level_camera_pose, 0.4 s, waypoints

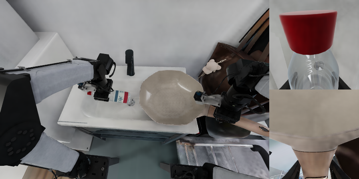R 343 457 148, 22 97 -9, 56 -5 83, 52. L -171 511 283, -9 99 12, 13 -11 99, 62. Camera 560, -3 85 52, 100 4 0
R586614287522597491556495583052 L457628321491599512513489599062

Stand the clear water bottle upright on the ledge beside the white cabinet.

R575621289515598492556498583011 L435596328449580531530482594043
